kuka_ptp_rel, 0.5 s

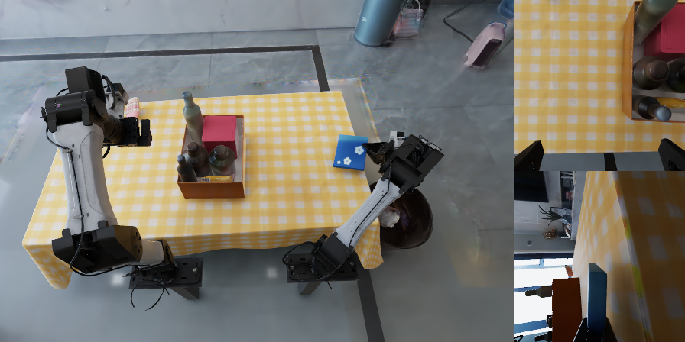R joints -49 148 107 -64 -76 -19, 413 -452 42, 69 68 -24, -12 -22 -97, 10. L joints 13 76 97 -84 6 10, 272 276 309, 45 1 -89, 2 -100 0, 95. Camera -198 -39 893, 52 -1 -85, -4 -100 -1

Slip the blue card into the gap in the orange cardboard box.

R: PTP_REL {A1 8.96, A2 -30.68, A3 -25.57, A4 19.19, A5 13.62, A6 13.66}
R: GRIP(0.0)
